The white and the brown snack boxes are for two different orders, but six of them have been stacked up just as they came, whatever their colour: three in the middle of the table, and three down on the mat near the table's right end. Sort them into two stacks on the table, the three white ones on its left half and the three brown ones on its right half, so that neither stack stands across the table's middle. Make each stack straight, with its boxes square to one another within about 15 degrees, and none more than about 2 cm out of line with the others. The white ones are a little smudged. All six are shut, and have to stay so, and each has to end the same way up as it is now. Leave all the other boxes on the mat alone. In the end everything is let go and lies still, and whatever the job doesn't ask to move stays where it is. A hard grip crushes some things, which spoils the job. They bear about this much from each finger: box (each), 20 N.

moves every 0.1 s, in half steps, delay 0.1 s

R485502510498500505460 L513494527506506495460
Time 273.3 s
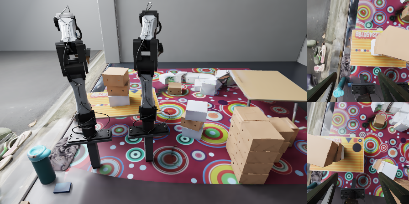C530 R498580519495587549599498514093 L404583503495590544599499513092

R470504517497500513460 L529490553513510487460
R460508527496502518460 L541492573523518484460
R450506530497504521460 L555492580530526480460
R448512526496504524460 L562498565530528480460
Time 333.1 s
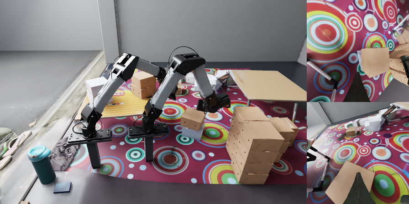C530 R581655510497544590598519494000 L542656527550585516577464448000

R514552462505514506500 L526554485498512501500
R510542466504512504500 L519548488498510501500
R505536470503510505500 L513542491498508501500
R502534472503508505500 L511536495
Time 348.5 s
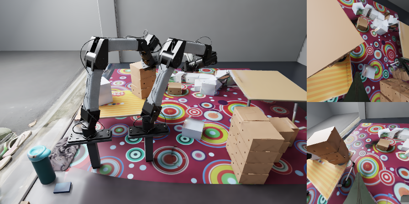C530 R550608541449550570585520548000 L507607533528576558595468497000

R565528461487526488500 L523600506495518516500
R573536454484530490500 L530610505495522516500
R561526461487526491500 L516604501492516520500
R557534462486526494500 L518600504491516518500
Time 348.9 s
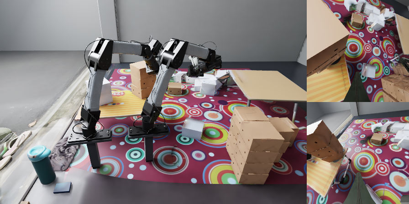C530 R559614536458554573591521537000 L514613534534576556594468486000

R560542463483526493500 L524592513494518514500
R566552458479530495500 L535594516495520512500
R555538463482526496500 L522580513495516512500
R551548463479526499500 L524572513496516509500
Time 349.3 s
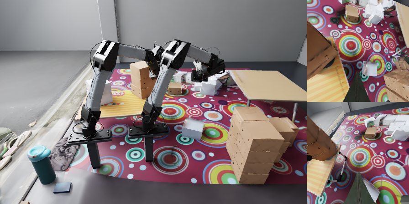C530 R565621532466559573594522525000 L520623534538578550592469478000

R554560464478526500500 L527568518497516508500
R560574459474530502500 L534578519496518509500
R549562464479524502500 L519574515494514510500
R548572458475526504500 L521584512494516510500
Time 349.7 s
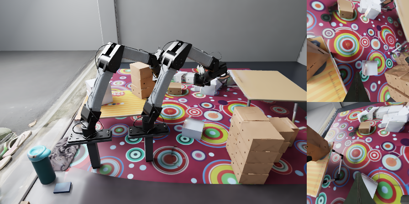C530 R571628529474564572596523514000 L526629535542578545590469470000

R551580454472528503500 L527588513493520508500
R555580453472530503500 L527592513491520509500
R553588445469532504500 L525606505488522513500
R553590440465534506500 L526610503486524512500
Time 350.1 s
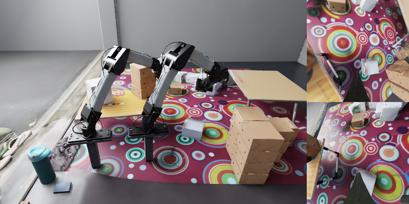C530 R576637524481571568597525501000 L532638535546580538587468461000

R548582445468532507500 L521600501488522513500
R551582445470526504500 L523602488486518512500
R554580446476518501500 L528602479485514510500
R553576449478514500500 L528596479484510508500
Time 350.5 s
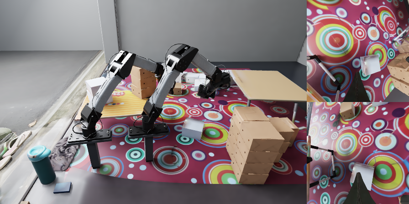C530 R580647519485578561595529486000 L538648534549582528582467454000

R551578450480508501500 L525600470484506508500
R551576454482504500500 L523598466485502510500
R552570456486502498500 L521596467485498510500
R544550462488500495500 L513578480488496508500
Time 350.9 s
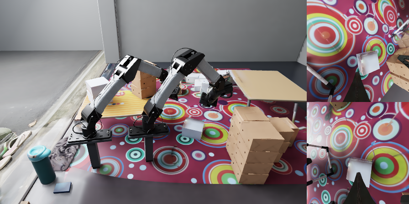C530 R584660513483582555592533480000 L546658528550584519579464451000

R541540466490498494500 L504572487488494508500
R540534469490498494500 L501568493490494507500
R540536469490498494500 L498568492491494509500
R535536467489500496500 L496570488491494509500
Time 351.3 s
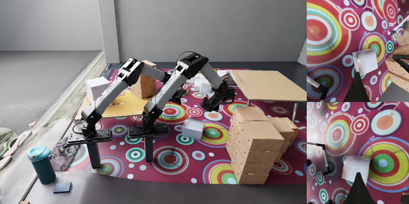C530 R586666510481583553592534479000 L550662524551585515579462452000

R535530471491500496500 L496566491491494509500
R534524474493500495500 L494562496493494508500
R534522474492498493500 L493558499493494508500
R532522475493498495500 L491558500494494510500
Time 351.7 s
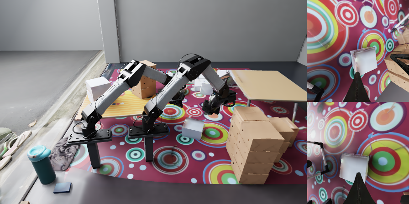C530 R587670508480584551591535478000 L552666521551585512579460452000

R532524475493500495500 L493560499494496510500
R530524476493500495500 L487560497494496510500
R529518477493500495500 L482560500494496510500
R530514479494500492500 L479556502495494512500
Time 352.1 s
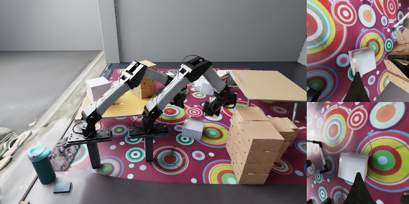C530 R587672507479584550591536478000 L554666519551585511578459452000

R529510481494500492500 L478556504495494512500
R529510481494500492500 L478554504496494511500
R527510482495500494500 L477554507496494511500
R529508481495500494500 L476554505496494511500
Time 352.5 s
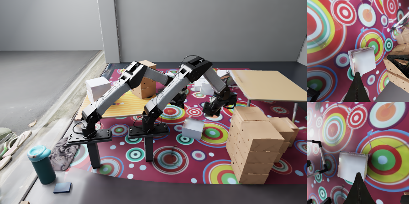C530 R587672506479584549591535478000 L554667519551585511578459453000

R523508484495500494500 L479548506496494511500
R513506489 L482530509499496507500
R504504496 L489512510
L495500507
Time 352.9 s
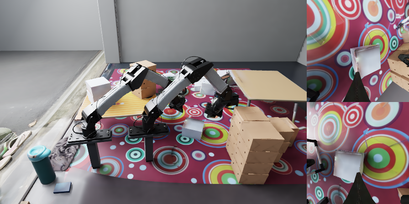C530 R590673504481586547592532477000 L553674518548587509580461454000

L496498506
L496498504
L497498504
L497498504
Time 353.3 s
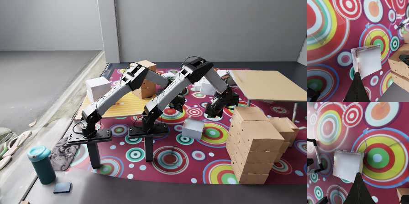C530 R591673504482586547592532477000 L552674519548587510580461454000

L497498504
hold
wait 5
R500528500 L499528498492500497500
R501558497501498502500 L498558496485500492500
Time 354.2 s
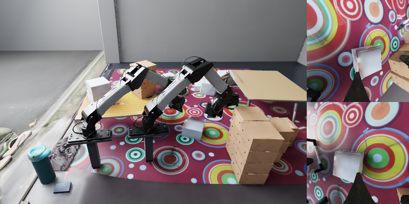C530 R591674504482586547592532477000 L552674519547587510580461455000

R501580493 L498586496479500490500
R494588492497498504500 L497604486476502492500
R493582495 L501606479479502493500
R492570497498498501500 L514582479484504490500
